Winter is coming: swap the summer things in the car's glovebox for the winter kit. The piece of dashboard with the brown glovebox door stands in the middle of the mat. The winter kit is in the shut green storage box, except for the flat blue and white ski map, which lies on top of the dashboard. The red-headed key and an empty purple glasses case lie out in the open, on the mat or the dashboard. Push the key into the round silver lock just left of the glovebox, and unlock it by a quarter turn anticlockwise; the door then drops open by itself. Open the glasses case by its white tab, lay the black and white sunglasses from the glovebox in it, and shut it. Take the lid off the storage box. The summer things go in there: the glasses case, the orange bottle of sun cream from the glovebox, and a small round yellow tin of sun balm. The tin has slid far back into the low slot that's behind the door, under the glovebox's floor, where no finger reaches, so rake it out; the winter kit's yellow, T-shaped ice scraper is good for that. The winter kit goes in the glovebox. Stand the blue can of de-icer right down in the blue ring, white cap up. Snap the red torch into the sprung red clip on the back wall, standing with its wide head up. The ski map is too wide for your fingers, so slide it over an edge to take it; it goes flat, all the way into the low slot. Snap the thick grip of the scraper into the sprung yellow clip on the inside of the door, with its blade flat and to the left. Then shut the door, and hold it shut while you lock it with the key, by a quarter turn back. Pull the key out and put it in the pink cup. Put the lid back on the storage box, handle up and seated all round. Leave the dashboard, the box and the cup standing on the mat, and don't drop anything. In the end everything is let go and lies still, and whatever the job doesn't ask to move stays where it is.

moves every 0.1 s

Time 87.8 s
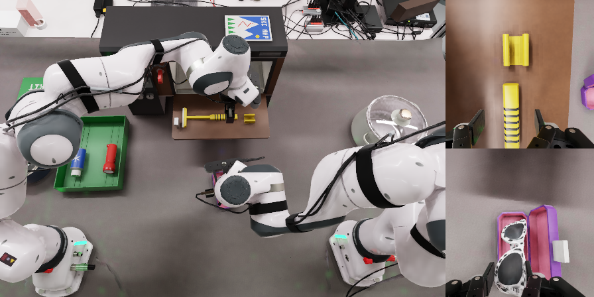C566 R508739312496597524598499519042e598599277 L513717379499600502502502400066e409629319

L501479503505485492500
L500491502507480490500
L498498502508479489500
L495501502509478489500
L493499504511477489500
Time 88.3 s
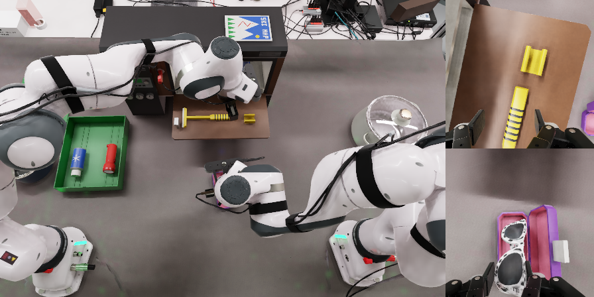C566 R508739312496597524598499519042e598599277 L514714381510599513528509404066e405621316

L492497506512477489500
L492495506512477489500
L493494507512478490500
L494493507513478490500
R500509502500498500490 L496492508513478489500
